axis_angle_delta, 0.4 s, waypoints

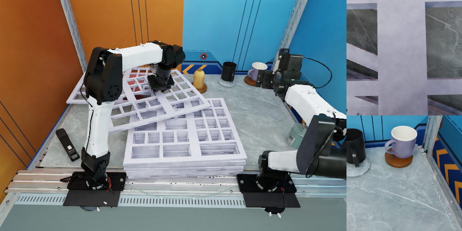R 334 -369 242, 89 -23 -39, -23 -97 4, 93. L 369 105 146, 38 21 -90, 41 -91 -4, 32. Camera -385 33 676, 74 0 -67, 1 -100 1

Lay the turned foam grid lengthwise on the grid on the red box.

right position: 0.0 0.0 0.0; rotation: 0.31 -0.56 0.77 0.1
left position: 12.2 10.9 0.1; rotation: -0.07 -0.06 -1.00 23.3; gripper: 0.0
